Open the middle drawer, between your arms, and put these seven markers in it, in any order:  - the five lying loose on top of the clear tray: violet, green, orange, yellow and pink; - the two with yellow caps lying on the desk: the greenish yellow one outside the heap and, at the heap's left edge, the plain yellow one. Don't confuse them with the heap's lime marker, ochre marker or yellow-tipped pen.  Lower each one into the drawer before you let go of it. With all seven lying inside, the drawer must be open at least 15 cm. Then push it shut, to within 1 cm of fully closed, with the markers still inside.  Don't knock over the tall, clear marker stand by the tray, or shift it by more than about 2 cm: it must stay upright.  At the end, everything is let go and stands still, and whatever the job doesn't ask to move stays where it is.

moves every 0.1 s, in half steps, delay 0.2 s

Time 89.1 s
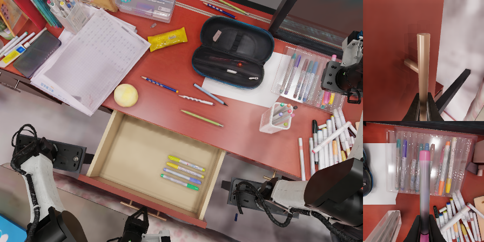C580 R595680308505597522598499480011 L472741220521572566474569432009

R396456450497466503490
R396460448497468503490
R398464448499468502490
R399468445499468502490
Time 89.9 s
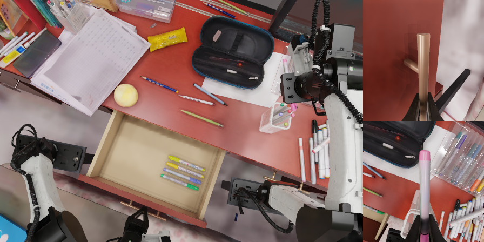C580 R564673301497598522598499518011 L472741220521572566474569432009

R410490449498476500490
R414492448498476500490
R421496448500478500490
R423500452502478500490
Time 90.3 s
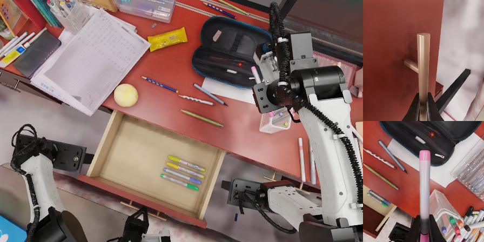C580 R548674296492598519593501537011 L472741220521572566474569432009

R424502455504478499490
R426504461504478501490
R426506469509478502490
R426508476509478502490
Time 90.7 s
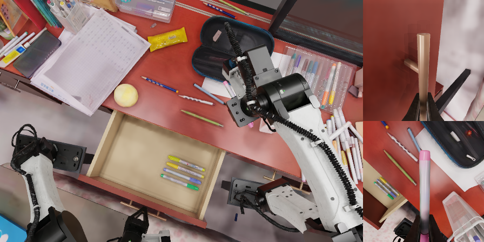C580 R534677288489599513585502552011 L472741220521572566474569432009

R424514478509478502490
R423520483509478502490
R423526483508478500490
R424528485509478502490
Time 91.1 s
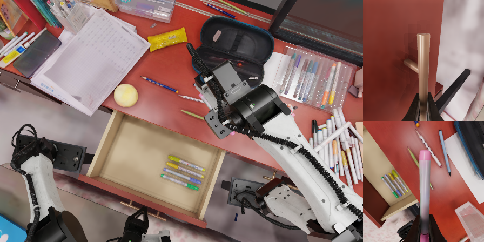C580 R521681283486598512575503566011 L472741220521572566474569432009

R422526485509476502490
R422526487509476504490
R420526486509476504490
R420526486509476504490
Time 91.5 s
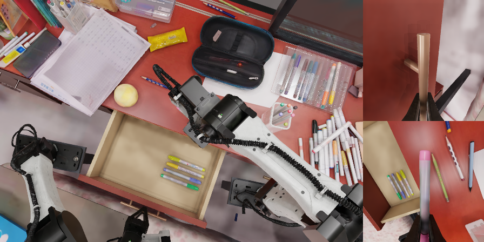C580 R509688278485598509564503577011 L472741220521572566474569432009

R419526484509474504490
R417526484509474504490
R414522485510476506490
R410518488510476506490
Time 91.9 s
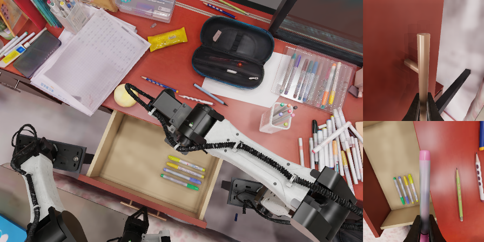C580 R496697273485599506551503586011 L472741220521572566474569432009

R405512491511478510490
R399508493511480512490
R399506491511482512490
R407518491509486510490
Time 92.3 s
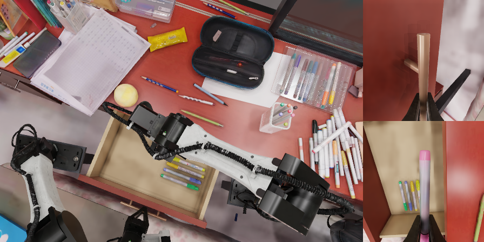C580 R486704270485599504541503591011 L472741220521572566474569432009

R416530493509490510490
R422540493509494510490
R437548498509498510490
R447554503509500510490
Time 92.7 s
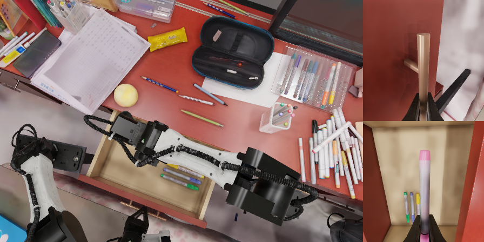C580 R476713267485599502534503594011 L472741220521572566474569432009

R459558509509502512490
R473568507508504508490
R482576503508504506490
R482578503508504506490
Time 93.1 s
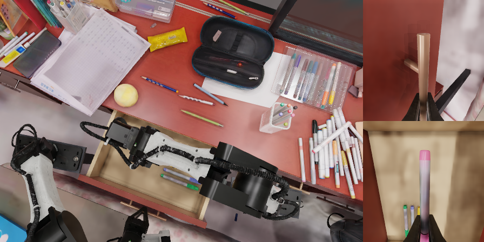C580 R472725266483599503532503595011 L472741220521572566474569432009

R481572505508502508490
R477562506508502508490
R477550506508502508490
R477538506508502508490
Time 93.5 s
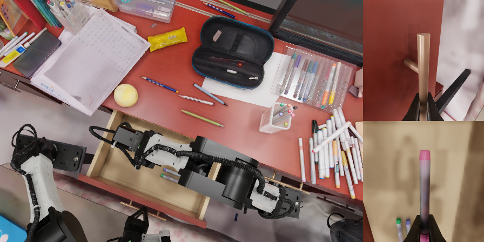C580 R473739266484599503533503594011 L472741220521572566474569432009

R481530505508502506490
R485516504507502504490
R486512502505502505490
R488510501505502503490
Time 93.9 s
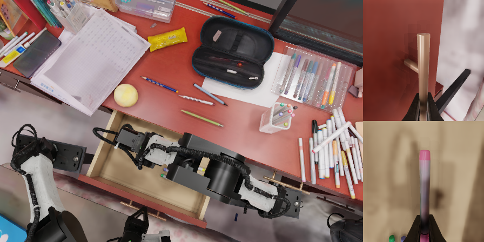C580 R471746267482598504533503594011 L472741220521573566474569432009

R490512501505502503490
R494514500
R494512500
R494512500
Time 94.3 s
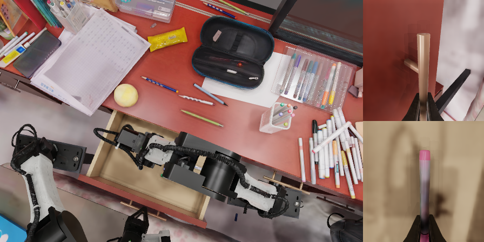C580 R471749267481598504533502594011 L472741220521573566474569432009

R494510500
R494506500
R494500500
R494496500
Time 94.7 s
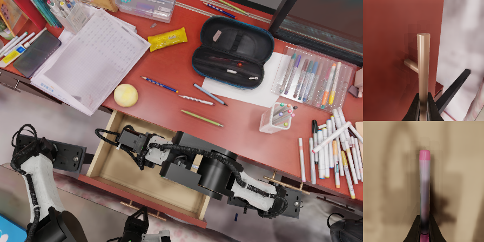C580 R471751267481598504533502594011 L472741220521573566474569432009

R494496500
R496496499
R496496499
R495496497
R496496499
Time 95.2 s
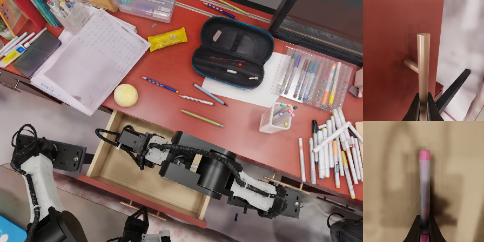C580 R470751267480598505533502594011 L472741220521573566474569432009

R496496501
R497496503
R497496503
R497496503
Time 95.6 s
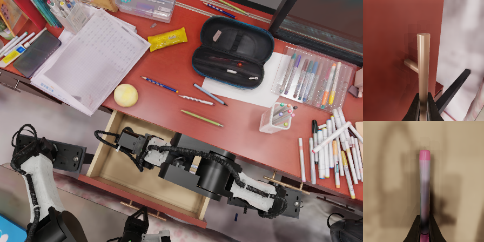C580 R470751267481598506533501594011 L472741220521573566474569432009

R496496501
R496496501
R496496501
R496496501
R496496501
R496496501500500500514
R498496500500500500511
R498474500500500500509
R498456500
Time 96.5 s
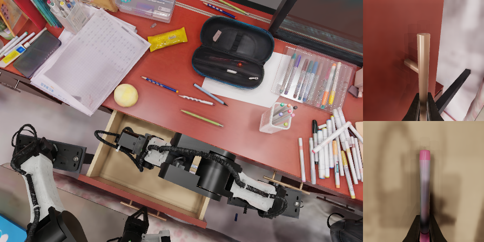C580 R470751267481598506534501594022 L472741220521573566474569432009

R496406501
R494360501
R499328504
R509324504
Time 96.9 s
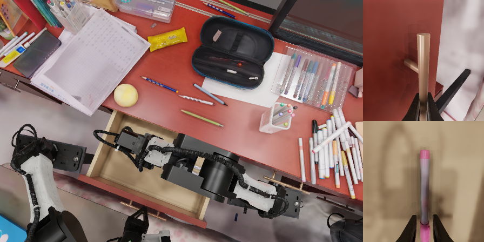C580 R470743267480598506534501594022 L472741220521573566474569432009

R541338506499500494500
R570354509495502489500
R598368518495506487500
R614374533495512487500
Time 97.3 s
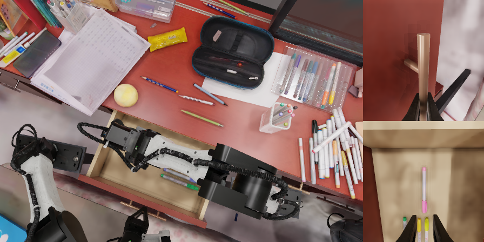C580 R468716268475596509534500594022 L472741220521573566474569432009

R623390538495520489500
R625406538494526491500
R620428531494528491500
R612448525494528491500
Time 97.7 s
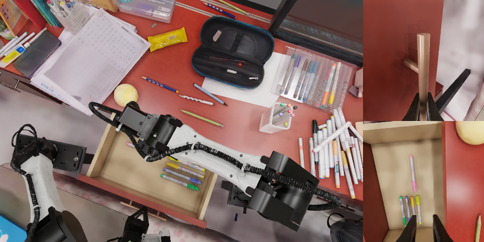C580 R483698276477597511545500589022 L472741220521573566474569432009

R604460519494528491500
R603468517494530493500
R606472518492532494500
R608476518492534494500
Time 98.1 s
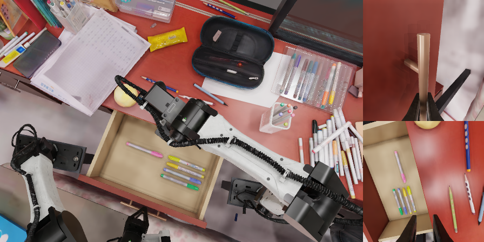C580 R496689283479597515558500582022 L472741220521573566474569432009

R607478516492534494500
R606480512492534494500
R603482508492532494500
R603484508492532494500
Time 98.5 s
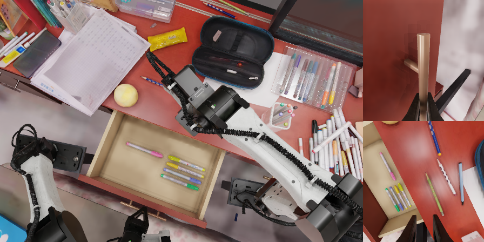C580 R510684290482597518572500570022 L472741220521573566474569432009

R603488508493532496500
R603488508493532496500
R601488507493532498500
R599490506493530498500
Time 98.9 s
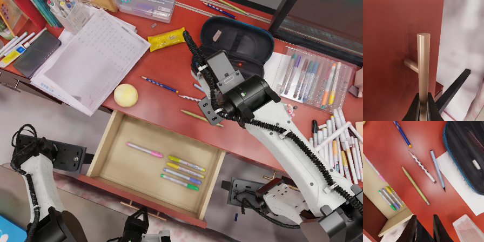C580 R524681295487597521584500554022 L472741220521573566474569432009

R597490506493528498500
R595492507494526500500
R591490508496526499500
R589488510496524501500
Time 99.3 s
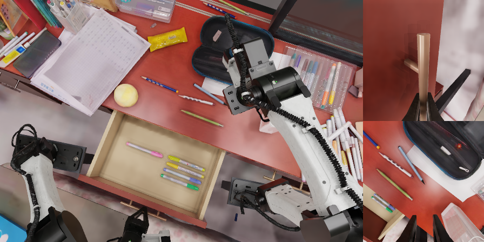C580 R540681300492597521593500536022 L472741220521573566474569432009

R585490511498524500500
R586490515499526502500
R585496515496526501500
R583502518497526503500
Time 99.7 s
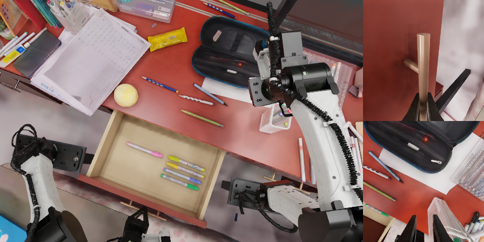C580 R555680303497597522598499519022 L472741220521573566474569432009

R583508518497526503500
R584508520497526503500
R583508524499526502500
R584510528500526502500
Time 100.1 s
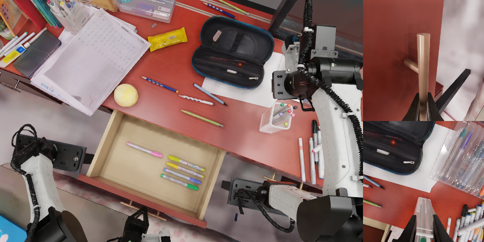C580 R570681306501598520600499501022 L472741220521573566474569432009

R584512528502526501500
R587514531504526501500
R589514533506524500500
R589516533506524500500
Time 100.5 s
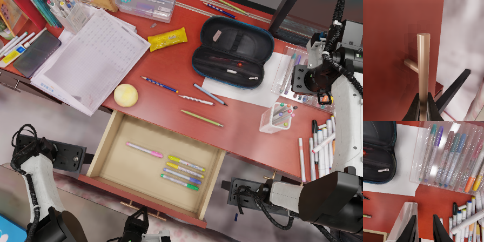C580 R583684309503598518599499485022 L472741220521573566474569432009

R589520533506520500500
R589522533506516500500
R591524532506514500500
R582534529506508500500
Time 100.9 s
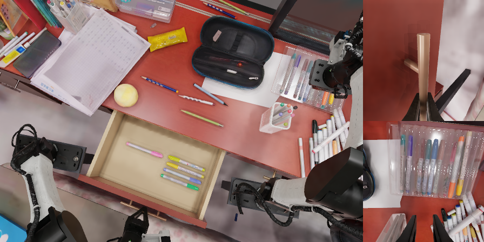C580 R596688312506598517596499472022 L472741220521573566474569432009

R567540526506502500500
R549542522506498500500
R541536523506496500500
R534530520506498500500
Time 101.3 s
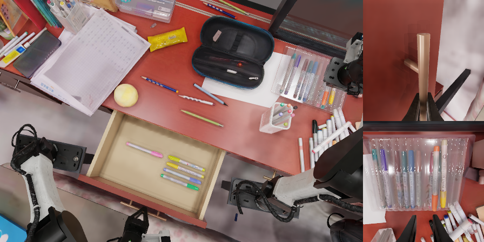C580 R607694314507598516594499466022 L472741220521573566474569432009

R526524514507498502500
R518522512505498503500
R513522509505496503500
R508528506503496503500
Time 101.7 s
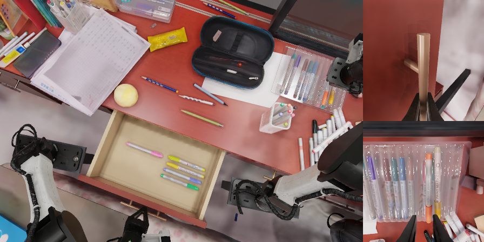C580 R611697316509598518594498466022 L472741220521573566474569432009

R505532503503496505500
R504536499501498506500
R503538495500498506500
R501534496500498506500
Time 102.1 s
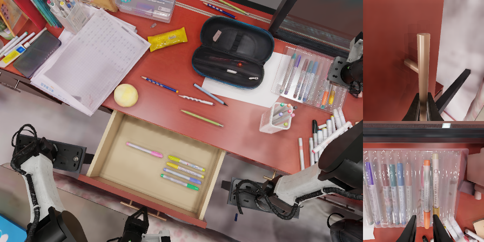C580 R612699317509598519594498466022 L472741220521573566474569432009

R501528496500498506500
R501522496501498506500
R501520496500498506500
R500520494500498506500
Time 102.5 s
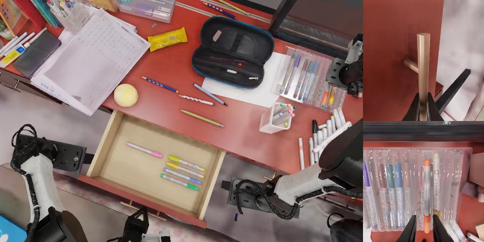C580 R612701318510598519594498466022 L472741220521573566474569432009

R500520494500498506500
R499518494500498506500
R497512497
R496504501
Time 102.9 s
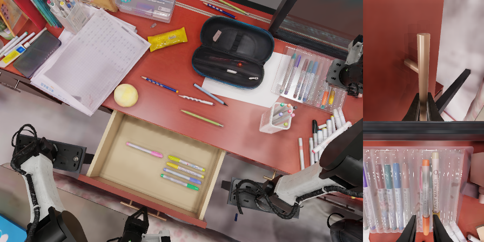C580 R613703317508598519594499466022 L472741220521573566474569432009

hold
hold
hold
hold
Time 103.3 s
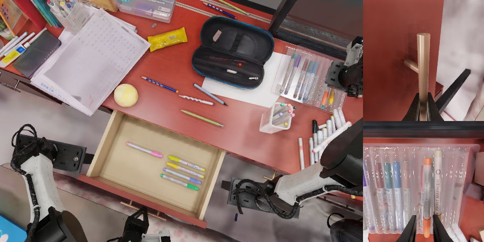C580 R612703317506598520595500467022 L472741220521573566474569432009

R500512500
R500522500
R500524500
R500524502
R503518503
